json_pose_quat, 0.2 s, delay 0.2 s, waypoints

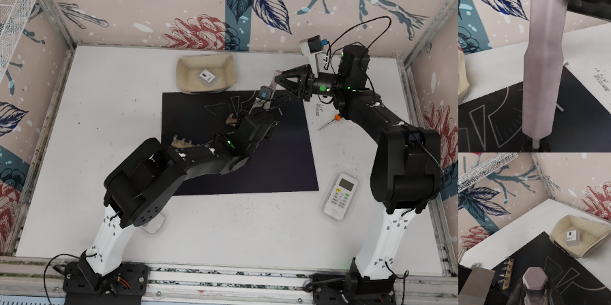R 501 -104 190, 23 96 -15, 84 -27 -46, 19. L 457 -72 95, 85 -31 -42, -34 -94 -1, 5. Camera -41 17 891, 42 0 -91, 5 -100 2
{"right": {"position": [0.501, -0.104, 0.190], "rotation": [0.518, -0.689, -0.313, -0.399], "gripper": 0.019}, "left": {"position": [0.457, -0.072, 0.095], "rotation": [0.089, 0.831, -0.150, 0.529], "gripper": 0.005}}

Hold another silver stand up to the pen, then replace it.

{"right": {"rotation": [0.520, -0.690, -0.313, -0.395], "gripper": 0.007}, "left": {"position": [0.458, -0.075, 0.098], "rotation": [0.096, 0.830, -0.153, 0.528], "gripper": 0.002}}
